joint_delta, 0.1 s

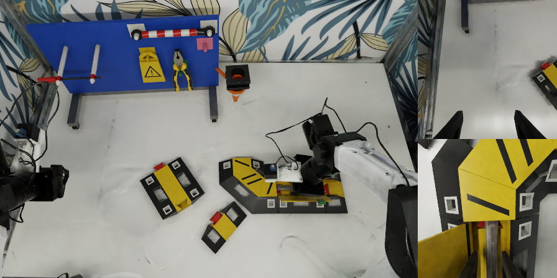R joints 10 99 59 -46 -14 -78, 290 -208 38, 0 25 -97, 100 -2 -1, 26. L joints 19 57 58 -57 12 16, 252 357 218, 57 -1 -82, -1 -100 0, 58. Camera -10 -2 861, 48 2 -88, 1 -100 -2

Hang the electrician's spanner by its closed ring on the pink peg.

R501500497505501499499 L500500500500500500501
